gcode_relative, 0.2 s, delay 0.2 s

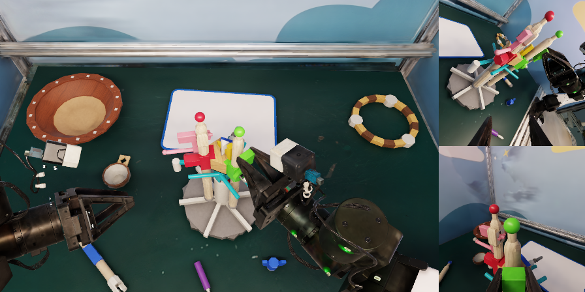R 257 -43 273, 79 61 2, 61 -79 1, 21. L 207 157 231, 44 -86 -25, -52 -47 72, 42. Camera 4 10 703, 54 -1 -84, -1 -100 1

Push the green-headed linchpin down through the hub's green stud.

T1 G91 G1 X0.4 Y-0.2 Z-3.9 A0.0 B0.0 C0.0 S0.0
T2 G91 G1 X0.0 Y0.0 Z0.0 A0.0 B0.0 C0.0 S42.6
